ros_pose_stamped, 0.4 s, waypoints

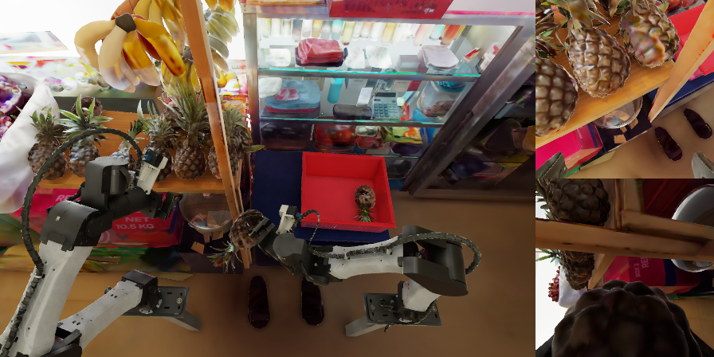R 183 73 793, 67 70 -26, -4 -32 -95, 80. L 216 291 927, 68 -30 -67, -45 -89 -6, 92. Camera -154 16 1555, 55 2 -84, 3 -100 0
right_pose: {position: {x: 0.1831, y: 0.0731, z: 0.7928}, orientation: {x: -0.762, y: 0.225, z: -0.280, w: 0.539}}
right_gripper: {position: 0.0799}
left_pose: {position: {x: 0.2157, y: 0.2914, z: 0.9268}, orientation: {x: 0.888, y: -0.221, z: 0.398, w: 0.068}}
left_gripper: {position: 0.0921}

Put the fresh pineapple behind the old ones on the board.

right_pose: {position: {x: 0.1821, y: 0.0963, z: 0.8431}, orientation: {x: -0.691, y: 0.268, z: -0.293, w: 0.604}}
right_gripper: {position: 0.0394}
left_pose: {position: {x: 0.1795, y: 0.2515, z: 0.9215}, orientation: {x: 0.889, y: -0.239, z: 0.378, w: 0.093}}
left_gripper: {position: 0.0931}
